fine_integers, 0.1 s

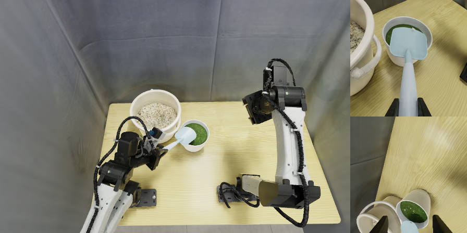R 246 -238 285, 41 8 -91, -85 -32 -41, 51. L 147 88 186, 45 -68 -57, -74 -64 19, 21. Camera -151 44 941, 51 -1 -86, -5 -100 -1
24570,-23803,28482,-22920,16107,-4252,5069,14695,8815,18592,22268,-8872,10216,2107

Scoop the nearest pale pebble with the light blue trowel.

24571,-23803,28482,-22930,16094,-4255,5144,14870,8431,18332,22827,-9173,9462,0
